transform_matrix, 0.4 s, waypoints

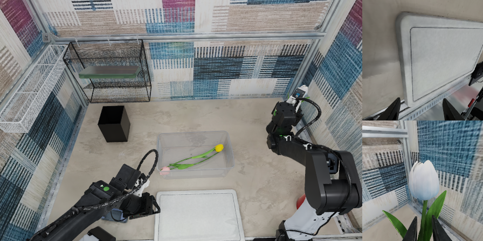R 468 -423 248, 74 -68 -3, -68 -74 -3, 18. L 116 147 78, -2 -53 -85, 1 -85 53, 53. Camera -117 30 872, 63 0 -77, -2 -100 -2
right matrix: 0.002 -0.676 0.737 0.468 -0.045 -0.736 -0.675 -0.423 0.999 -0.032 -0.032 0.248; gripper: 0.018
left matrix: 1.000 0.006 -0.017 0.116 -0.004 -0.848 -0.531 0.147 -0.017 0.531 -0.847 0.078; gripper: 0.053

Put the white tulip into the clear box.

right matrix: -0.018 -0.659 0.752 0.475 -0.056 -0.750 -0.659 -0.422 0.998 -0.054 -0.023 0.252; gripper: 0.005
left matrix: 1.000 0.006 -0.017 0.116 -0.004 -0.848 -0.531 0.148 -0.017 0.531 -0.848 0.077
